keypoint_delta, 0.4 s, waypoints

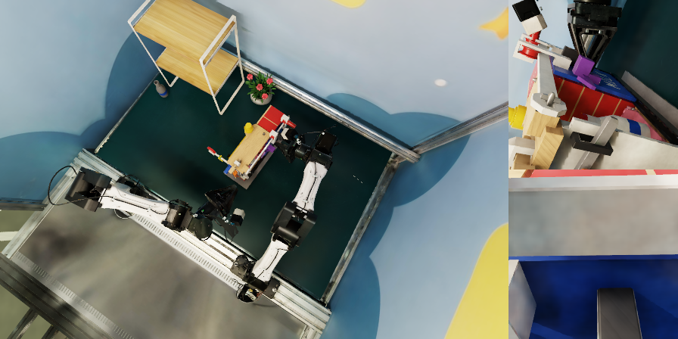R 102 880 306, -78 33 53, 57 3 82, 29. L -69 826 103, 70 21 68, 18 87 -46, 17. Camera 1007, 1 98 21, 100 -1 0

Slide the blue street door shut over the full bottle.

R470479457507502511503497502 L500500500499496502501504498
